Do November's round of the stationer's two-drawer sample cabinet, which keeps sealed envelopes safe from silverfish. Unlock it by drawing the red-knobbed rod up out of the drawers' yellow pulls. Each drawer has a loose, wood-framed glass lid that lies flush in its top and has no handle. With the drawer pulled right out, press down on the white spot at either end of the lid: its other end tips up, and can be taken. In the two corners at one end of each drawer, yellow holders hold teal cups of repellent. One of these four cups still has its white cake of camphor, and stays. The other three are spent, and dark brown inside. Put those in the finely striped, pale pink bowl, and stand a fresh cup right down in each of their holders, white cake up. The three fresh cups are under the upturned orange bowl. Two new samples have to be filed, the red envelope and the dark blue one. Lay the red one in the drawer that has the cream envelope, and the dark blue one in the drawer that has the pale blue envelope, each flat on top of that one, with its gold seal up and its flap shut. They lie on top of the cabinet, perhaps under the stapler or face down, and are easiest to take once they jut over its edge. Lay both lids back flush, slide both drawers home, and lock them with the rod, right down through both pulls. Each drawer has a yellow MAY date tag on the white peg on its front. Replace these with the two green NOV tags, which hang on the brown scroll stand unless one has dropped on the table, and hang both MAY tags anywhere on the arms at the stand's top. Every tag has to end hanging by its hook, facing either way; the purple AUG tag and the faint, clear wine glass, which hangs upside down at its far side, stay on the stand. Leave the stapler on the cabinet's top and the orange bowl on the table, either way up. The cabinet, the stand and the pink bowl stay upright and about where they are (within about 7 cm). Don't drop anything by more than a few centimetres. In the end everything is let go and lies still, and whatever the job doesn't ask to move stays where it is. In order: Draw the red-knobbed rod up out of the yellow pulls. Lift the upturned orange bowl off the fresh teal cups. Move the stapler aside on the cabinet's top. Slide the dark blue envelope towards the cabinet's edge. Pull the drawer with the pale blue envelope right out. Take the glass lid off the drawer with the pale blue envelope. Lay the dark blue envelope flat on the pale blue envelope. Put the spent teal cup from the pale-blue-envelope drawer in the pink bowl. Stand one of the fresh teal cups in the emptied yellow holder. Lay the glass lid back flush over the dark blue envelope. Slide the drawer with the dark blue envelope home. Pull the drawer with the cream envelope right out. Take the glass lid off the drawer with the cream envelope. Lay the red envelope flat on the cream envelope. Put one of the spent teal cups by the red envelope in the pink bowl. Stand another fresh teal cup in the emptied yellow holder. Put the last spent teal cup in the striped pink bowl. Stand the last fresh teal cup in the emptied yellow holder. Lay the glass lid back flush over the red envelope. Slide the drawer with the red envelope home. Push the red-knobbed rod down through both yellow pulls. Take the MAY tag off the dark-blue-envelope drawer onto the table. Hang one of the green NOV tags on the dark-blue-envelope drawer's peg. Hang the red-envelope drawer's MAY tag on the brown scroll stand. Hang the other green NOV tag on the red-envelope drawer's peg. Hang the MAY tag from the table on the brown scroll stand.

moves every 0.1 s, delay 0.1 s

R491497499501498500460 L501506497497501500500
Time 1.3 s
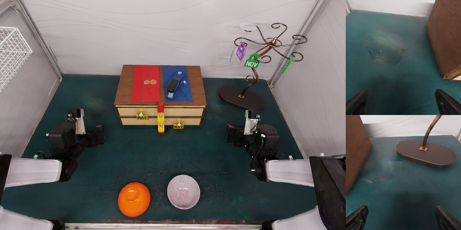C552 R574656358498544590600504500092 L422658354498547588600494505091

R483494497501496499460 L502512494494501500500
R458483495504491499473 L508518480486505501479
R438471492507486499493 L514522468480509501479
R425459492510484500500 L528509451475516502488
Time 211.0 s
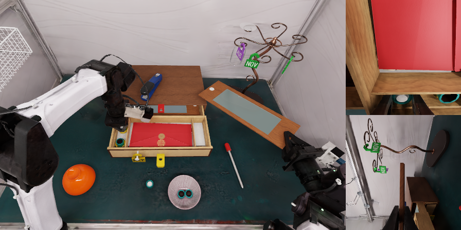C552 R590619326491508599506600493006 L459644344500600499503499400025

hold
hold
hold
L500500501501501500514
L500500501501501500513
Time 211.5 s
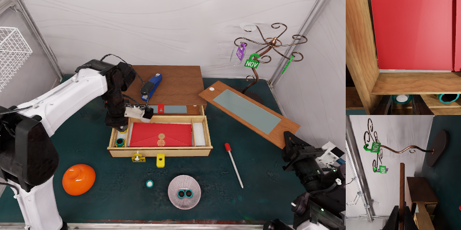C552 R590619326491508599506600493006 L459644344500600499503499400027

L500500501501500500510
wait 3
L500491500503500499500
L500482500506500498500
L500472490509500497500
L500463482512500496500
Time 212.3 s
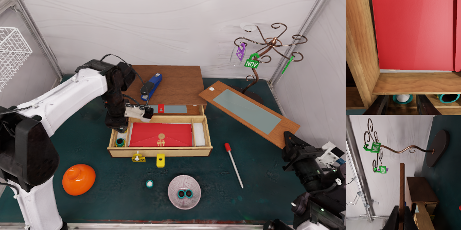C552 R590619326491508599506600493006 L459643344500600501503501400037

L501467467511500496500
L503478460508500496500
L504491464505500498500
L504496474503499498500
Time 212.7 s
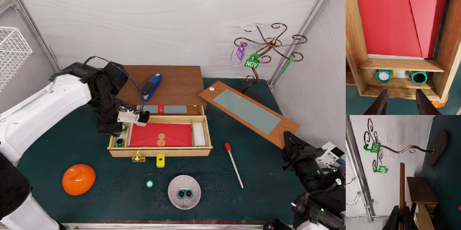C552 R590619326491508599506600493006 L458636332503600507502507400037

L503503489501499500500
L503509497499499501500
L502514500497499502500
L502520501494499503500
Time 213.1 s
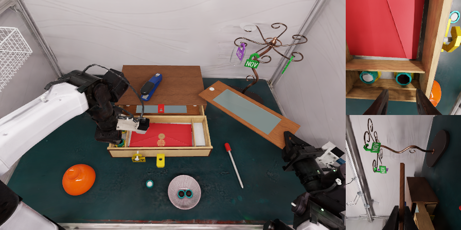C552 R590619326491508599506600493006 L458637330503600507502507400037

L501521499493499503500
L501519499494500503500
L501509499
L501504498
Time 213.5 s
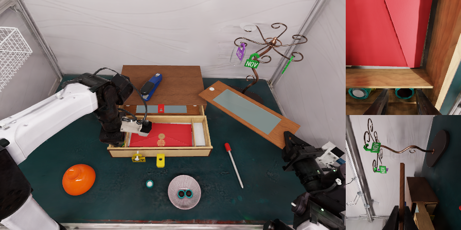C552 R590619326491508599506600493006 L459643330500600500502500400037

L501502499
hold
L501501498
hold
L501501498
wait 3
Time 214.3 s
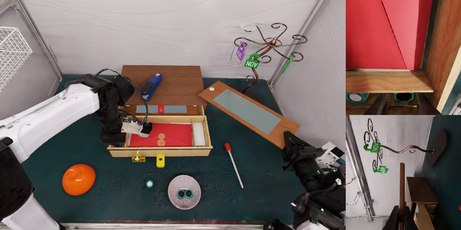C552 R590619326491508599506600493006 L459644330500600499502499400037

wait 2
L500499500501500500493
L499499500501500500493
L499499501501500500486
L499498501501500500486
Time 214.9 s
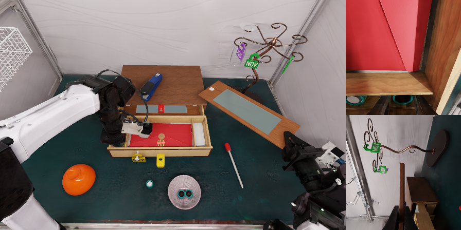C552 R590619326491508599506600493006 L459644329499600499502499400026

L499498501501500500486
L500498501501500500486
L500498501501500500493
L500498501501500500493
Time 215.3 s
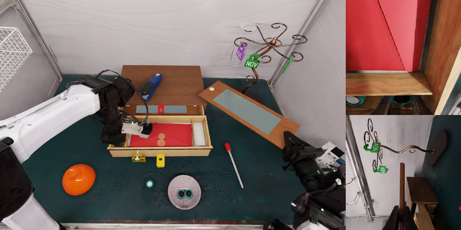C552 R590619326491508599506600493006 L459644329499600499502499400025

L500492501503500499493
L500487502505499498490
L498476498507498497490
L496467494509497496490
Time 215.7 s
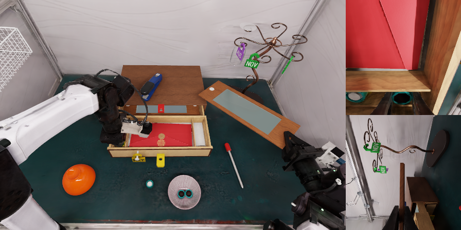C552 R590619326491508599506600493006 L459642329501600502503502400025

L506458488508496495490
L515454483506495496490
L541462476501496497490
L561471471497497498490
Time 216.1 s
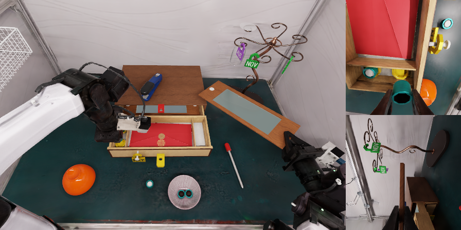C552 R590619326491508599506600493006 L464628326506599512505512401025

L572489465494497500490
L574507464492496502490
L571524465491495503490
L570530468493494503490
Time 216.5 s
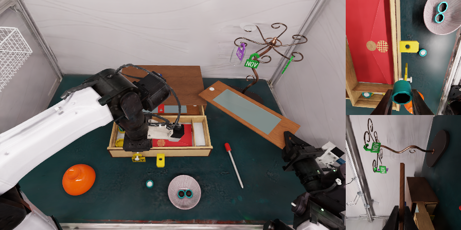C552 R590619326491508599506600493006 L490626313507599508500508400025

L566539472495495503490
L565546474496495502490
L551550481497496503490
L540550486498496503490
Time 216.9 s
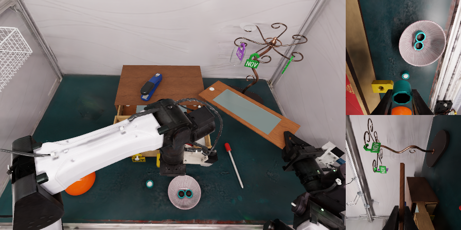C552 R590619326491508599506600493006 L509640302501600502499502400025

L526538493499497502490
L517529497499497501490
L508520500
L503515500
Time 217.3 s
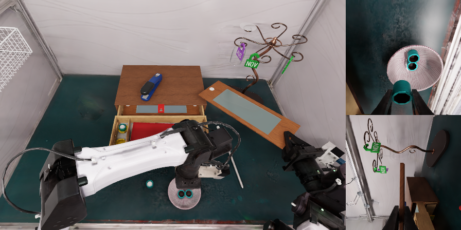C552 R590619326491508599506600493006 L515648299501600502501502400025

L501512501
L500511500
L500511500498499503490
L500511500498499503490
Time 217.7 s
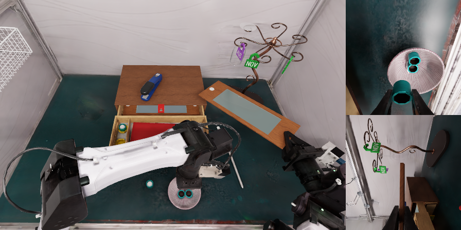C552 R590619326491508599506600493006 L516649299501600502502502400025

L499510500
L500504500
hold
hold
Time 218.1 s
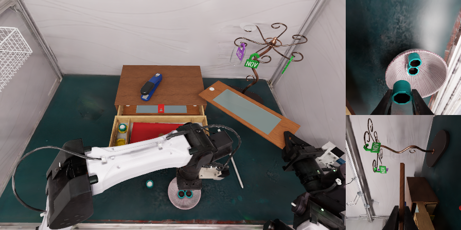C552 R590619326491508599506600493006 L515652299499600501502501400025

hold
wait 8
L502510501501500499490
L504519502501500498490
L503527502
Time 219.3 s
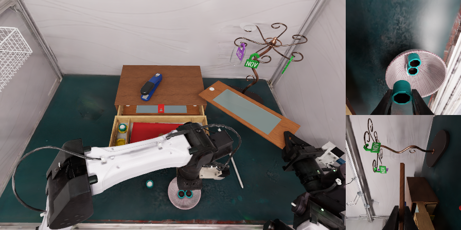C552 R590619326491508599506600493006 L516652299500600501502501400025

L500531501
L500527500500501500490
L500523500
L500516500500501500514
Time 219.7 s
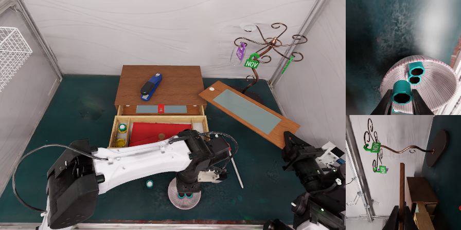C552 R590619326491508599506600493006 L516659299499600500502500400025

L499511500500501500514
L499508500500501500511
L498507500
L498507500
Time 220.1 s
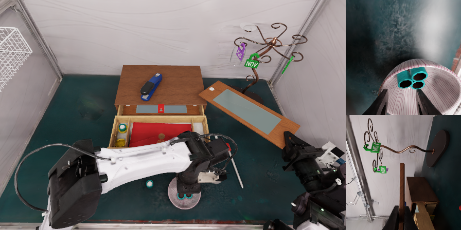C552 R590619326491508599506600493006 L516660299500600500502500400038

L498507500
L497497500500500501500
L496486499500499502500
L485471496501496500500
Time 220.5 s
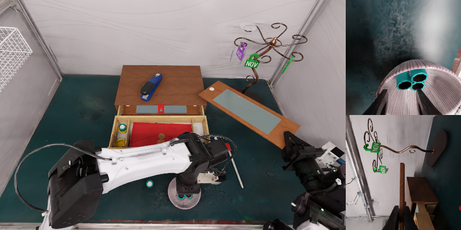C552 R590619326491508599506600493006 L515661299499600500502500400038

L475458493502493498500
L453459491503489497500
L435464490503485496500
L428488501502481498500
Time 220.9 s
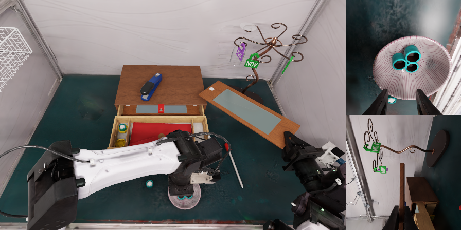C552 R590619326491508599506600493006 L503653295500600500509500400038

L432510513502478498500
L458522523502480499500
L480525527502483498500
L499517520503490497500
